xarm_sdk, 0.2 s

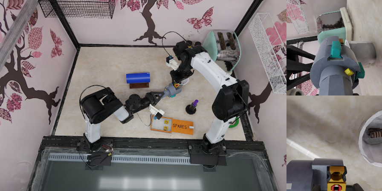R 339 -139 158, 9 13 -99, 54 -84 -6, 34. L 264 -56 118, 50 -86 -7, 9 14 -99, 34. Camera -130 20 875, 46 3 -89, 3 -100 -2
right.set_servo_cartesian([339.2, -139.1, 158.1, -176.4, -8.4, 32.3])
right.set_gripper_position(309)
left.set_servo_cartesian([264.5, -56.4, 118.4, -94.2, 8.4, -150.7])
left.set_gripper_position(306)

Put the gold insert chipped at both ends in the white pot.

right.set_servo_cartesian([340.2, -141.1, 147.7, -177.6, -7.9, 32.4])
right.set_gripper_position(311)
left.set_servo_cartesian([264.5, -56.4, 118.6, -94.2, 8.4, -150.7])
left.set_gripper_position(0)
